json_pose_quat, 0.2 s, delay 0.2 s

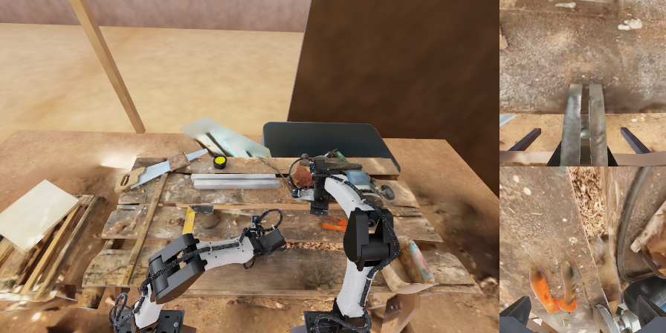R 416 -317 85, 13 -22 -97, 96 -23 18, 94. L 264 -34 20, 47 1 -88, 0 -100 -1, 23. Camera -42 4 869, 65 -2 -76, 0 -100 3
{"right": {"position": [0.416, -0.317, 0.085], "rotation": [0.127, 0.784, 0.608, -0.017], "gripper": 0.094}, "left": {"position": [0.264, -0.034, 0.020], "rotation": [0.006, -0.970, 0.002, -0.244], "gripper": 0.023}}

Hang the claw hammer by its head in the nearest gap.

{"right": {"position": [0.392, -0.340, 0.067], "rotation": [0.127, 0.774, 0.614, -0.082]}, "left": {"position": [0.271, -0.032, 0.008], "rotation": [0.005, -0.967, 0.001, -0.254], "gripper": 0.000}}
